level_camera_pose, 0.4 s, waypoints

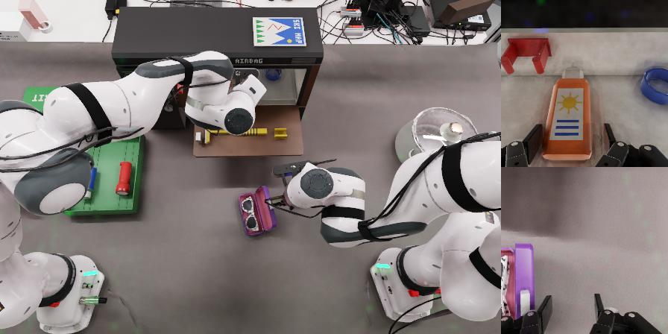R 155 958 282, -3 98 17, 98 0 20, 52. L -17 844 648, -2 64 77, 100 -1 3, 71. Camera 1049, 3 92 39, 100 -3 0
R539740321497598517598500520052 L496711412498564577600499503071

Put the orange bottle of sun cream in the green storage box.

L495711411498564576600500503071
